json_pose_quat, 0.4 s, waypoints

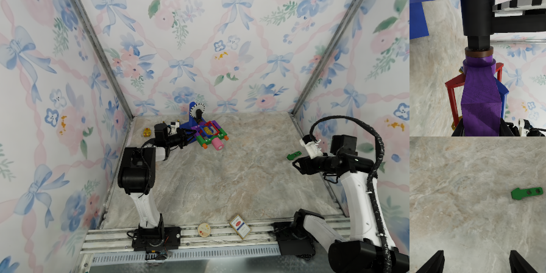R 227 -328 215, 55 14 -82, 25 -97 0, 63. L 448 140 162, 48 -86 -17, 8 -16 98, 28. Camera -123 113 859, 62 -3 -78, -5 -100 1
{"right": {"position": [0.227, -0.328, 0.215], "rotation": [0.036, -0.947, -0.119, -0.295], "gripper": 0.063}, "left": {"position": [0.448, 0.140, 0.162], "rotation": [0.622, 0.742, 0.189, 0.164], "gripper": 0.028}}

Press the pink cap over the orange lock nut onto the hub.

{"right": {"rotation": [0.036, -0.948, -0.118, -0.293], "gripper": 0.064}, "left": {"position": [0.449, 0.141, 0.162], "rotation": [0.623, 0.742, 0.190, 0.160], "gripper": 0.025}}
